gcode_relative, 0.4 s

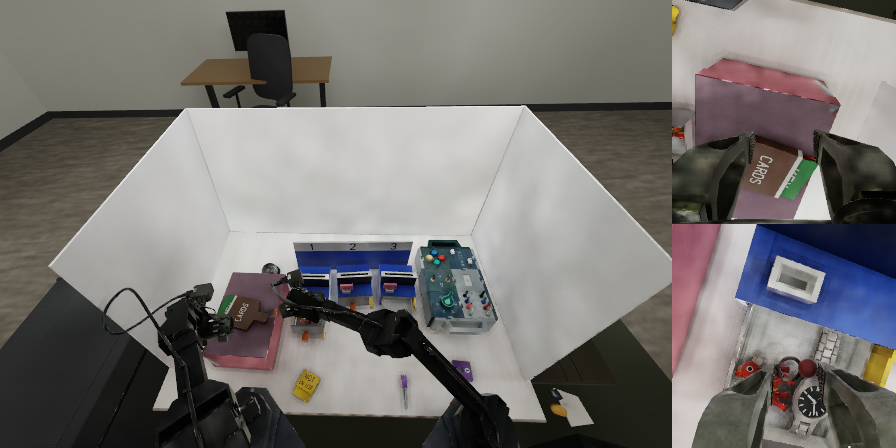R 360 179 72, 36 -4 -93, 29 -95 15, 30. L 180 406 227, 9 1 -100, -18 98 -1, 50. Camera -123 36 1010, 69 4 -72, 3 -100 -3

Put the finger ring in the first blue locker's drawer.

T1 G91 G1 X4.4 Y0.8 Z-15.8 A0.0 B0.0 C0.0 S19.1
T2 G91 G1 X0.0 Y0.0 Z0.0 A0.0 B0.0 C0.0 S49.5
